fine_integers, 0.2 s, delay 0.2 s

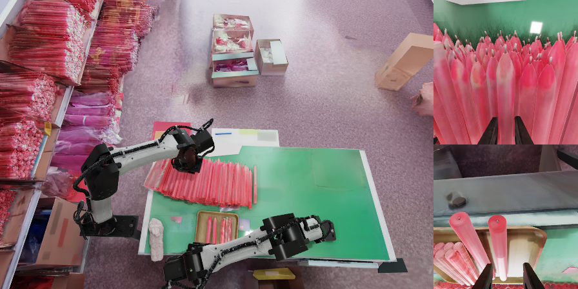R -77 10 45, 27 -3 -96, 7 100 -1, 30. L 210 81 83, 0 0 -100, -17 -99 0, 17. Camera -126 -25 967, 46 0 -89, 2 -100 1
-7698,1022,4535,1036,28638,-257,2957,20993,8088,8347,31306,-2614,43,1676

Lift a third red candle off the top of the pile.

-1471,1948,12592,1410,28631,-329,6413,20969,8123,8013,31380,-2620,-52,1608
